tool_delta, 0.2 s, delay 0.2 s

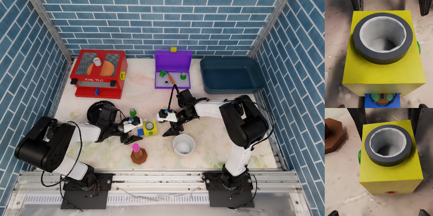R 13 793 359, -77 60 -22, -20 10 97, 73. L -108 810 345, 79 59 17, 21 0 -98, 67. Camera 833, 1 86 51, 100 -1 0

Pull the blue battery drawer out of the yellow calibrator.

R524508487495507490501 L500500500500500500499
